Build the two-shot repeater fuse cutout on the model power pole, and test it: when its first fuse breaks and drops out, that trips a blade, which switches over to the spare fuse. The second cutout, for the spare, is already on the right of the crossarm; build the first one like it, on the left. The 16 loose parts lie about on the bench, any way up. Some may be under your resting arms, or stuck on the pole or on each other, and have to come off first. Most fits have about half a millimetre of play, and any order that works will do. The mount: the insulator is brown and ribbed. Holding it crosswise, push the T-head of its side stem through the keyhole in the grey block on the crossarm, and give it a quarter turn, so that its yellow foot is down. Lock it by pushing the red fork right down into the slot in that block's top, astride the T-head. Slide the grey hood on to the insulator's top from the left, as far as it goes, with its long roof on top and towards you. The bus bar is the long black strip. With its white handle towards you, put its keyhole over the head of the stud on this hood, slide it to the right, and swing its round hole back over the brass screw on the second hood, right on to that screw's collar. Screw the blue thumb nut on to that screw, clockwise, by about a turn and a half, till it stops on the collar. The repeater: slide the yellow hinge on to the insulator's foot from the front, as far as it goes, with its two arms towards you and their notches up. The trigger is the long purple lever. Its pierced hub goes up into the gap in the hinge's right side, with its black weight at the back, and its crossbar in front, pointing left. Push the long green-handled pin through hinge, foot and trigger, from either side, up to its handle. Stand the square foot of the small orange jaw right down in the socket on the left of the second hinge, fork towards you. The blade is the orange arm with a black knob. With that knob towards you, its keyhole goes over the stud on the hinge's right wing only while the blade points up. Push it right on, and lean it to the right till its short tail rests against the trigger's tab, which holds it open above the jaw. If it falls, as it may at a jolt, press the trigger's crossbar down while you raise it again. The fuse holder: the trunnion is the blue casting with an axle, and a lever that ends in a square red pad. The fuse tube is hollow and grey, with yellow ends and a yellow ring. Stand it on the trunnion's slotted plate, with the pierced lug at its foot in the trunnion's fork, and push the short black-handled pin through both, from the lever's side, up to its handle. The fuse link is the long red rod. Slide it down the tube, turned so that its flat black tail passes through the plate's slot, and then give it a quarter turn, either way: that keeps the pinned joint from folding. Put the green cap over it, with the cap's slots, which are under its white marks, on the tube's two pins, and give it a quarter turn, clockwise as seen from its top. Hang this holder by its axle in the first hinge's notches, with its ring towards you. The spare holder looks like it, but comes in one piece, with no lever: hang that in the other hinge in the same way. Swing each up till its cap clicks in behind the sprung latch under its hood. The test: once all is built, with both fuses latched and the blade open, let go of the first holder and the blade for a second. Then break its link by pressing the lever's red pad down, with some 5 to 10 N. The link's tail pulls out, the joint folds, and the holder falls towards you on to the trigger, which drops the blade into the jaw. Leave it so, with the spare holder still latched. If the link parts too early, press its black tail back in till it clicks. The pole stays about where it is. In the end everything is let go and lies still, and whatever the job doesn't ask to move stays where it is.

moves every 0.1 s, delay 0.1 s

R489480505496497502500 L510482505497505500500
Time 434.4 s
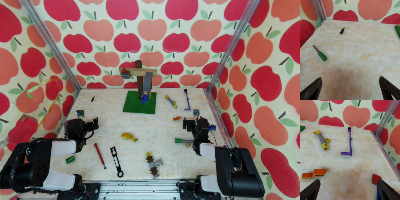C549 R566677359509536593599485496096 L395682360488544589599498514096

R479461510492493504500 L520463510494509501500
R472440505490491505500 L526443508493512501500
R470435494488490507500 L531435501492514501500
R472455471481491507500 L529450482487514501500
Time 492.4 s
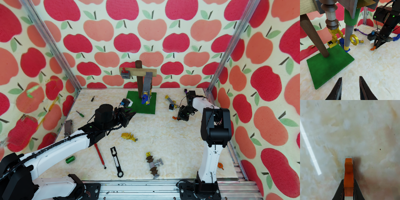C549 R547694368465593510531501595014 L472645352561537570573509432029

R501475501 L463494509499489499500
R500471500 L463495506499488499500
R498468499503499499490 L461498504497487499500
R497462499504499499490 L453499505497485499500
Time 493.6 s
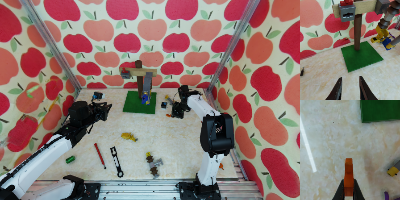C549 R533678363468594516519490598014 L436639358533535588593506463029

R480475493514496494490 L461501495497486498500
R481473494516496495490 L462502492497487498500
R482475492516497495490 L461503490497486498500
R479474487517497494490 L454503488497484498500
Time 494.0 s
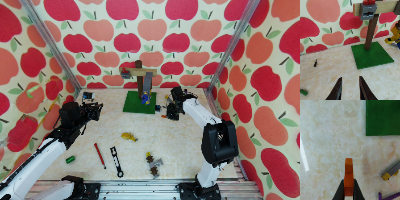C549 R525672357471593523510479597014 L423638357521535591597504476029

R482475492515498496490 L464502489498487499500
R484474492516499496490 L465503487498487499500
R485474490517500497490 L463505485497486498500
R483473485518500496490 L455505482497483498500
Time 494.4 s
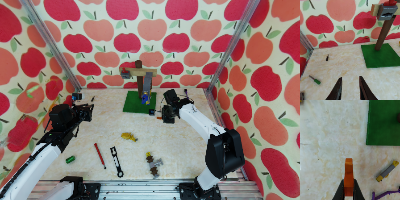C549 R517668352473591530504470595014 L413636354510535593599504488029

R484474490517499498490 L465504485497486498500
R485473492518501499490 L467505483497486498500
R484474492519501500490 L465507480497485497500
R480473487520501500490 L458507476497482497500
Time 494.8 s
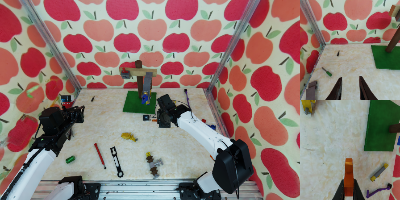C549 R509663344474588540497457590014 L400636349496535594600502504029

R484474493517501501490 L468506481498486498500
R479477502516502503490 L471506480498486498500
R473482509515502503490 L470509477498485497500
R464485509516500504490 L463509471498482497500
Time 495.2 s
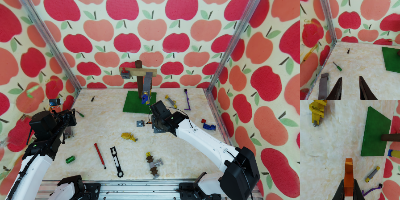C549 R502659339471583548494449586014 L391635344484535592599501517029

R457490512514498504490 L472506478498486498500
R456493518513499505490 L486506487498492498500
R456493522512500506490 L495508495497497498500
R467486521511501506490 L498507497497498498500
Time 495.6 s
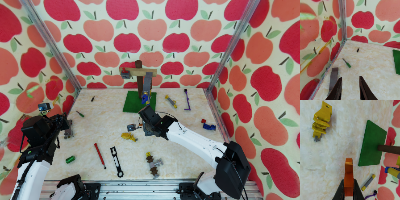C549 R488662338468580550487444582014 L383635338473535590596499529029

R466484519511500507490 L498507497498498499500
R463486519511500508490 L499505498
R455491518511498508490 L498505498
R465492515509499507490 L498505498
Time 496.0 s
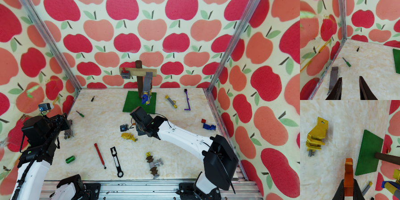C549 R477664340464578552486441579014 L383636338473535590596499529029

R465492514509499507490 L498505498
R462490513510500508490 L498505498
R453492513511499508490 L498505498
R464492511509499507490 L498505498
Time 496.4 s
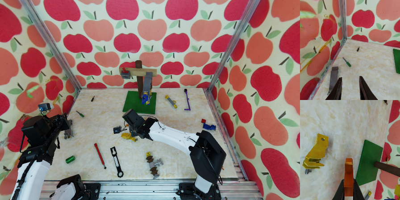C549 R467668340461576552483439577013 L383636338473535590596499529029

R465493510509500507490 L498505498
R464493510509500508490 L498504498
R455495509510499509490 L499504498
R464494508509499508490 L499504498
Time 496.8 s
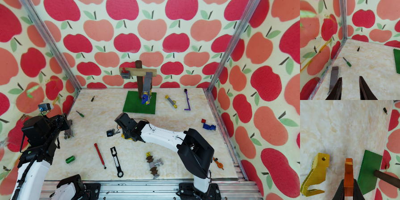C549 R456673339458574552480437575013 L383636338472536589595499530029

R466496506508500508490 L499504498
R464495507509500508490 L499504498
R457497505509499509490 L499504498
R465495504508500508490 L499503498
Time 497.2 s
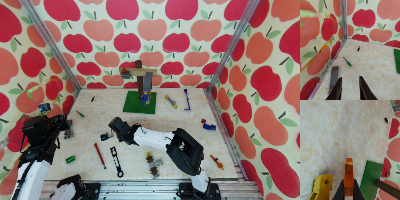C549 R447678337454573551478435573013 L383637338472536589595499530029

R467497502508500508490 L499502499
R466497503508500509490
R461498503508500510490
R466497502507500509490
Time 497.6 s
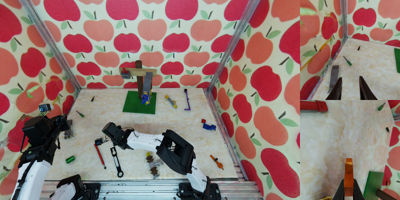C549 R439683334451571550476434571013 L383637338472537589595499531029

R474498504507501508490
R481496507507502508490
R483496510507503509490
R485495510506503508490
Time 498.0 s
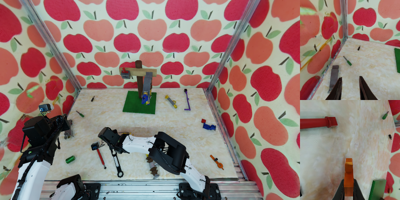C549 R433689331449570550475432569013 L383637338472537589595499531029

R488495509506503507490
R490494509506503507490
R492494510506503507490
R493496510505503506490
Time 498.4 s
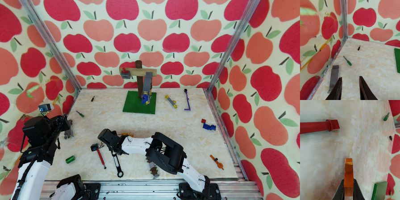C549 R431691332447568550476431568013 L383637338472537589595499531029

R495500509505503505490
R497503508504503504490
R498501508504503504490
R498498508504503504490
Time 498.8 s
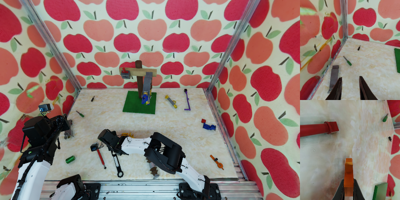C549 R430693332446568551477431568013 L383637338472537589595499531029

R498495508504503504490
R498494508504503504490
R499495508504503504490
R499495508504503504490
R499495508504503504490
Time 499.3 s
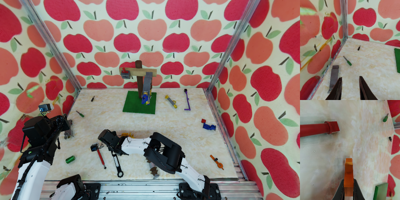C549 R430693332446567551477430568013 L383637338472537589595499531029

R499495507504503503490
R499495507504503503490
R499495507504503503490
R499495507504503503490
R499495508504503503490
R499495507504503503490
R499496506503503503490
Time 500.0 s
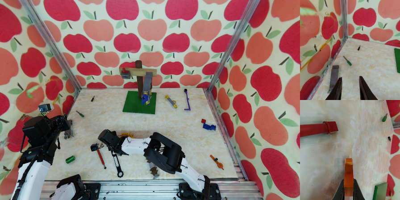C549 R430693332446566552478429567013 L383637338472537589595499531029

R500497506503502503490
R500497505502502502490
R500498505502502502490
R499497505502502502490
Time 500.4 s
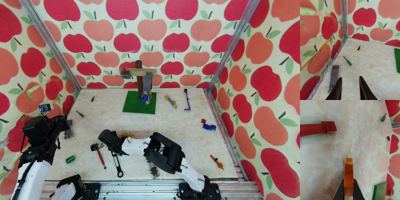C549 R430693333446566552479429567013 L383637338472537589595499531029

R499497505502502502490
R499497505502502502490
R499497505502502502490
R499497505502502502490
R499497505502502502490
R499497504502502502490
R500497503
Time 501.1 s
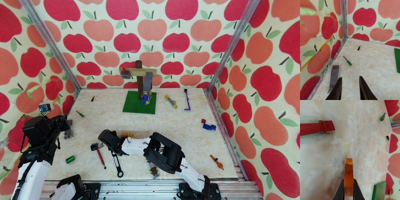C549 R430692333446565554480428567013 L383637338472537589595499531029

R500498502
hold
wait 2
R501502502
R502505503
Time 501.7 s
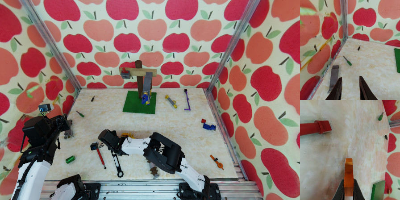C549 R430692334446564555481427566013 L383637338472537589595499531029

R502507503
R502509502
R502510501
R502507502
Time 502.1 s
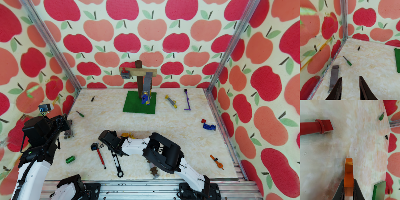C549 R430694334446564555481427566013 L383637338472537589595499531029

R502504502
R501502502
hold
hold
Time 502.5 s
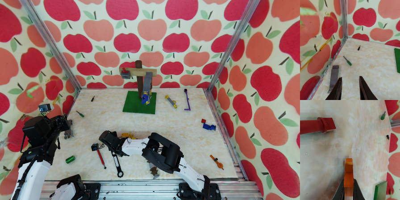C549 R430695334445563555482427566013 L383637338472537589595499531029

R501501501
R501502501
R501502501
R501502501
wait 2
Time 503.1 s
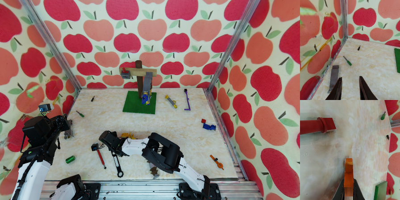C549 R430695334446564555482427566013 L383637338472537589595499531029

hold
R501501500500500500514
R501500500500500500509
R501500500500500500507
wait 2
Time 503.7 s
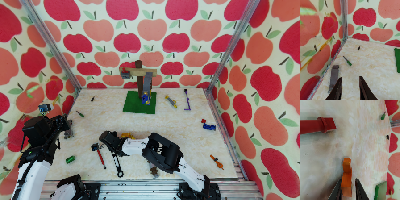C549 R430695334445563555482427566022 L383637338472537589595499531029

hold
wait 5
R506492492 L509508506493505500517
R512485484 L518517513486509501517
R517474478 L525523516480513501510
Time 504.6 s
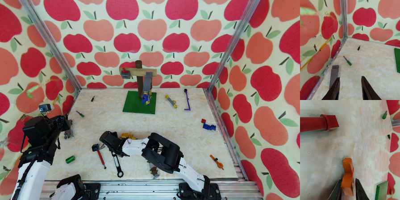C549 R432696333446564555481428566022 L385638339474539588596500528046

R520464476499501502500 L527526517477514502500
R519454477497504507500 L523524511479513503500
R520449480495508511500 L521521506481512504500
R522450483493511513500 L519516504483511504500
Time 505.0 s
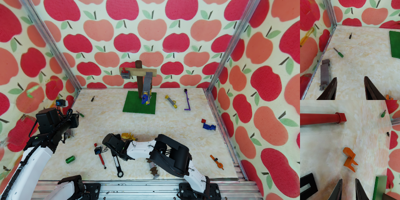C549 R439688326446564554484429569022 L393648344486558580599504514046

R525454483492512514500 L519515503484511504500
R528459481491513514500 L520517503483511504500
R529463481491512513500 L519517501483511504500
R532465486490514514500 L520517501483511505500
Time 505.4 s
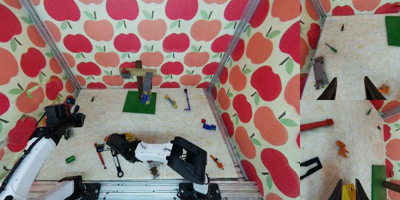C549 R448676322444562555501434575022 L399653346493569572600508502046

R535466492490515514500 L520518499483512505500
R534471496491514513500 L518517498484511505500
R536473499491515513500 L518518497483512505500
R540476502490516513500 L519518496483512505500
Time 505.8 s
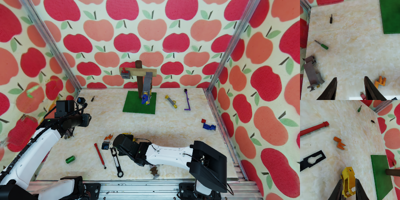C549 R457668319443559557518442579022 L405658347498579561599511490046

R537479503491515512500 L518516496484511505500
R538480508492515512500 L518516494484512505500
R538482512492515511500 L517516493484512505500
R539485515492515510500 L517516493484512505500
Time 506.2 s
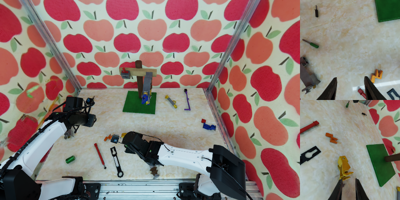C549 R469663321446558561536451579022 L411663347501587550597512477046

R539485515492514511500 L518517491483512505500
R539486513492514512500 L518517489483512506500
R538488511492513511500 L517516489483512506500
R538488512492513511500 L516515488483512506500
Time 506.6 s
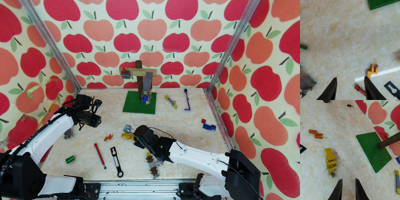C549 R480660327450557566552459575022 L417667347502592539593512466046

R538489513493513511500 L515515487483512506500
R540490514493513511500 L515515486483513506500
R527492507494509508500 L510511487487510505500
R526492506495508508500 L509511486486510505500
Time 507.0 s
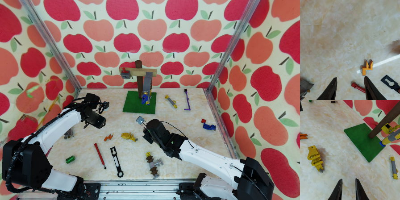C549 R495657334457556571568469566022 L423672345502597525588510453046

R529493506495509508500 L510511485486510505500
R538491510495512509500 L514513485484512506500
R528491507496509508500 L510511486486509505500
R527492505496508508500 L509510485486509505500
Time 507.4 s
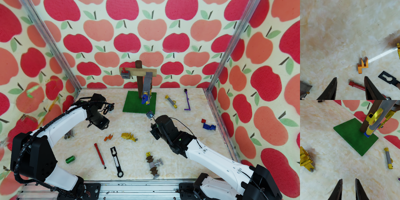C549 R505655339462556574578476558022 L427675343500599516583509445046

R530494504496509508500 L508509484485509506500
R539493507496512509500 L511511483484512506500
R529492504497509508500 L509510484485510505500
R528492502497508508500 L506510481485510506500
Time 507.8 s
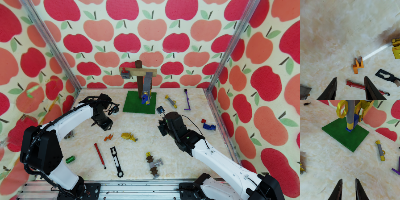C549 R516654342468555577586483548022 L431678342498600507578506437046

R531494501497509509500 L507510481485510506500
R537493502497511509500 L508510481484511506500
R528493500498508508500 L506509482485509506500
R520494497498506507500 L500510484488506505500
